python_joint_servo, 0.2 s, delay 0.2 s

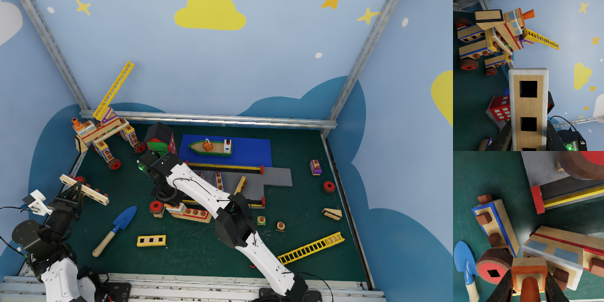R joints 56 144 145 -84 -4 72, 283 114 90, 2 12 -99, -28 -95 -12, 30. L joints 45 39 8 35 53 -79, 258 375 217, 99 -13 4, -7 -25 97, 31. Camera -115 -76 901, 62 -1 -78, 3 -100 3
right.servo_j([0.972, 2.512, 2.526, -1.469, -0.062, 1.249])
right.gripper.move(0.030)
left.servo_j([0.780, 0.684, 0.138, 0.617, 0.924, -1.374])
left.gripper.move(0.031)

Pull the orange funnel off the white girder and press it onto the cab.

right.servo_j([0.964, 2.449, 2.396, -1.473, -0.038, 1.238])
right.gripper.move(0.000)
left.gripper.move(0.000)
